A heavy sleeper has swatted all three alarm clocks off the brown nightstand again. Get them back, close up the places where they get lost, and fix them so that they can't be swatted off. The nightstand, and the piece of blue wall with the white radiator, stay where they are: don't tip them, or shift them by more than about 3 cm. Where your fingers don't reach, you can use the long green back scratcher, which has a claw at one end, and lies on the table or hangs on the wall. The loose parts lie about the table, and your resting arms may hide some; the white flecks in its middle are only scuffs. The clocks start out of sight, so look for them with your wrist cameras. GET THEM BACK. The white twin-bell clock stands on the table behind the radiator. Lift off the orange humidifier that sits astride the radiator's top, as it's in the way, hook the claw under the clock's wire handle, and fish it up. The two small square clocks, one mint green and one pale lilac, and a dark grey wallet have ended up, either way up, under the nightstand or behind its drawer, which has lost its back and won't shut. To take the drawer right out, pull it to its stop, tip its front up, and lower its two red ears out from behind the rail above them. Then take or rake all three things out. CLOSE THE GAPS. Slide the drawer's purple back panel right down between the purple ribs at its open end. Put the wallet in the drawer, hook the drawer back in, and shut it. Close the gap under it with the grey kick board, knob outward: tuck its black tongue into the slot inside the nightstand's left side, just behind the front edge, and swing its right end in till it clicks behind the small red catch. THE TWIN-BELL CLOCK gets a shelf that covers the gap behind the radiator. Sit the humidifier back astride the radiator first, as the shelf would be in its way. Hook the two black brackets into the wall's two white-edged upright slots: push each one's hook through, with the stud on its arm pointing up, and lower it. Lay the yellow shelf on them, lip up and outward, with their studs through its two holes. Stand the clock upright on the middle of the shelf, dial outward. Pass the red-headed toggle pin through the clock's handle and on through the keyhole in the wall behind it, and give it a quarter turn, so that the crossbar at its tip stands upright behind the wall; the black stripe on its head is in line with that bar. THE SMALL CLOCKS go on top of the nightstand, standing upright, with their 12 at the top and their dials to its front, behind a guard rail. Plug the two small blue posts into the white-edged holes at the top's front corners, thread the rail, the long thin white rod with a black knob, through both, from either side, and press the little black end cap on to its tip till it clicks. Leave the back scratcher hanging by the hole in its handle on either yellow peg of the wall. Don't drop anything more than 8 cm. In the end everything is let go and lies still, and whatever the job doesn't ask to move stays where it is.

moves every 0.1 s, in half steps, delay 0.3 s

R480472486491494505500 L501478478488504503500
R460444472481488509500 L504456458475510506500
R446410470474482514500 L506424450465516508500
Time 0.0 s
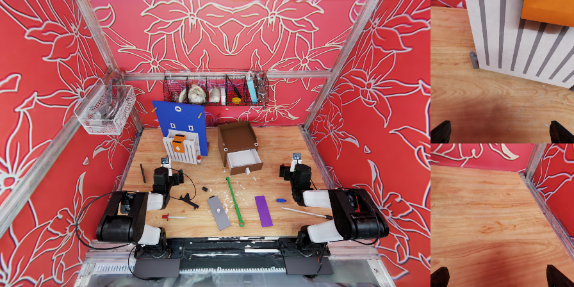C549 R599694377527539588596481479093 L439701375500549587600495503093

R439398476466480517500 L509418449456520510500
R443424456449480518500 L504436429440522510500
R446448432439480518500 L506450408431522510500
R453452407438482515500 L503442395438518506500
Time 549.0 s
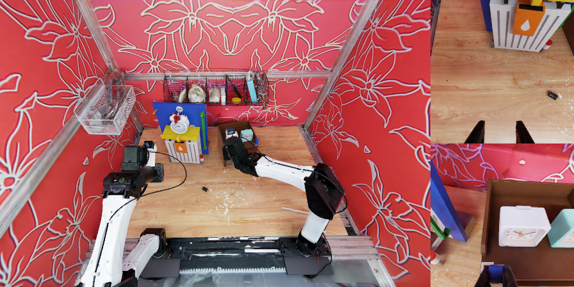C549 R514667391485546588598495519013 L438653344501576565600499500029

R493480506506502507490
R497492501
hold
R502504501
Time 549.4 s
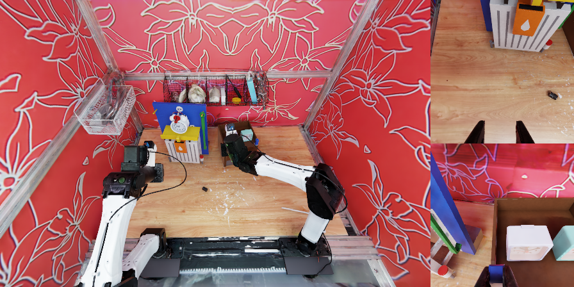C549 R511660393482539590598501519013 L438653344501576565600499500029

R504506500
R504506500
R504504500
hold
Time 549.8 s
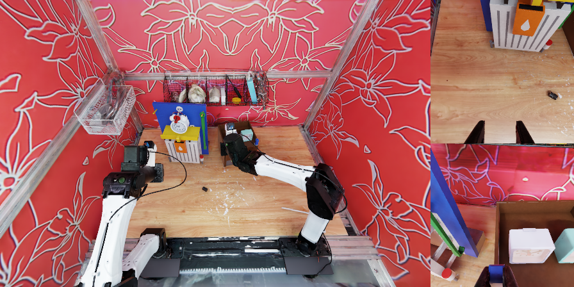C549 R510659393481538591598503519013 L438653344501576565600499500029

hold
hold
hold
hold
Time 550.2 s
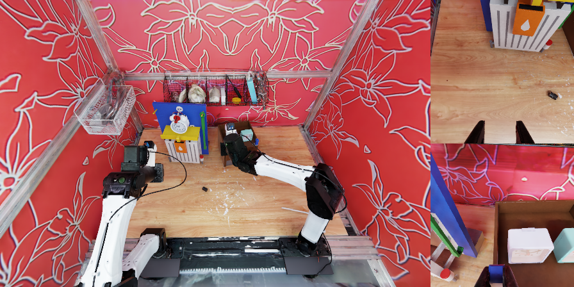C549 R511660393482538591598502518013 L438653344501576565600499500029

R499512502502498501490
R496520503505498504490
R497530501503498504490
R498536499
R500532500499498497490
R500528500
R501528498497498496490
R502532496
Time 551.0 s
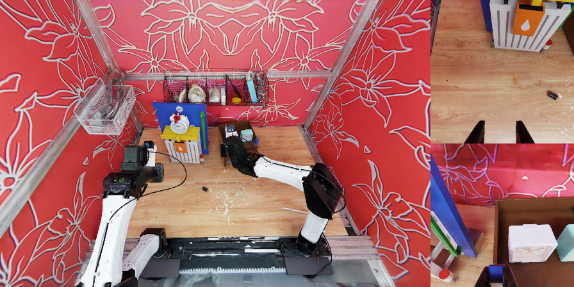C549 R511662393482536591598503518013 L438653344501576565600499500029

R504530497
R504526497
R501520498
R499516497
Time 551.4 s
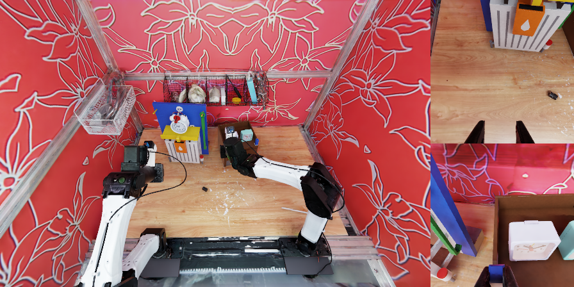C549 R510665393482537591598503518013 L438653344501576565600499500029

R501514498
R501514498
R499508497
R496504498
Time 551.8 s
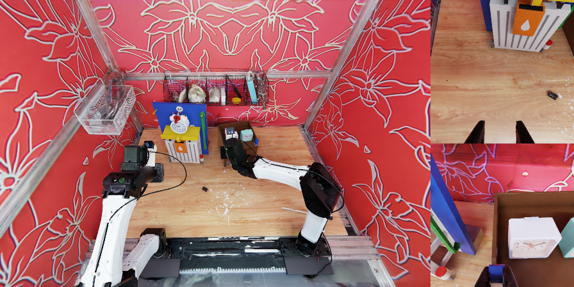C549 R511666393482537591598503518013 L438653344501576565600499500029

hold
hold
hold
hold
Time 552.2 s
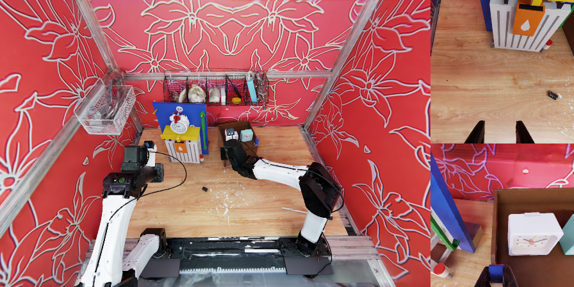C549 R511667393482538591598502519013 L438653344501576565600499500029

hold
R500510500498500499490
R500518500497500496490
R501522503
R503520504495502496490
R502514505
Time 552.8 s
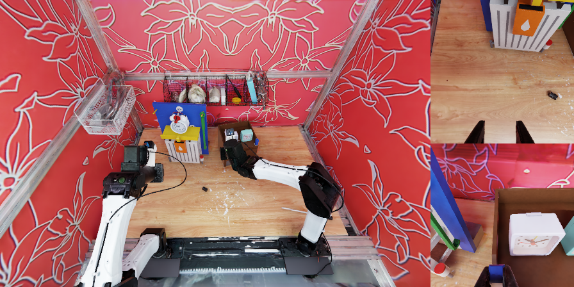C549 R510668393481538591598502519013 L438653344501576565600499500029

R501510507
R500512509
R502516510
R502520505495502496490
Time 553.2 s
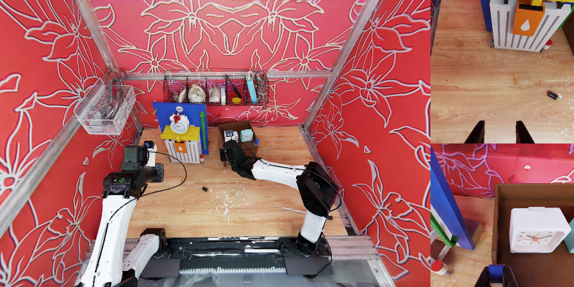C549 R510670393482539590598501520013 L438653344501576565600499500029

R497520501495500496490
R498514499495500496490
R499512497
R500510500
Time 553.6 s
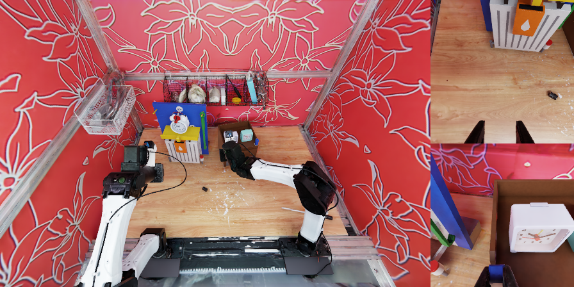C549 R510673394483540590598500519013 L438653344501576565600499500029

R500510500
R500510500
R500510500
R500510500
R502510501
R500510500
R501510498
R501510498
R503510499
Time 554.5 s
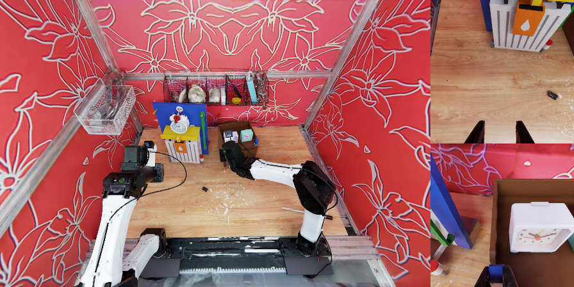C549 R510673394483540590598500519013 L438653344501576565600499500029

R503510499
R501510498
R502506501
R503504504500500500490
R501504503500500500518
R501504503500500500518
R501504503500500500515
R501484503
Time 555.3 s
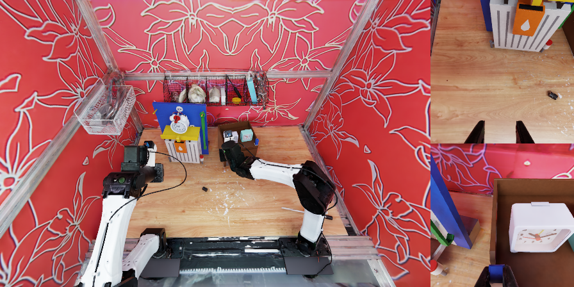C549 R510673394483541590598499519014 L438653344501576565600499500029

R501466503507500508500
R501466503507500508500
R508462473505498509500
R513458444504496511500
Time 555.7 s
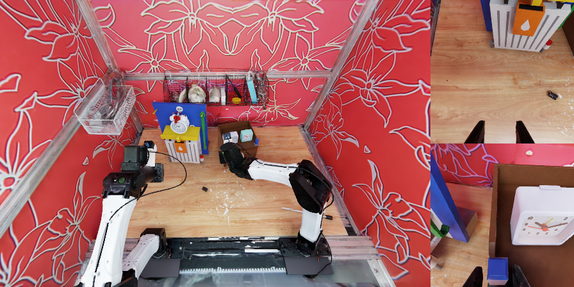C549 R510678394485544588598496519030 L438653344501576565600499500029

R518454420501492512500
R508462431501494512500
R530486459493504510500
R559512488488516507500
R584528500481524507500
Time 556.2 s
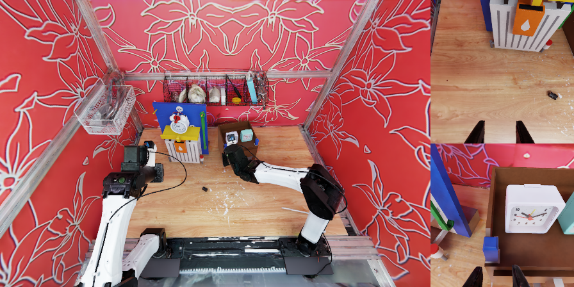C549 R513673387481543588598499521030 L438653344501576565600499500029

R570522502484520506500
R570516497485522508506
R572516492485522508506
R583522488482526509500
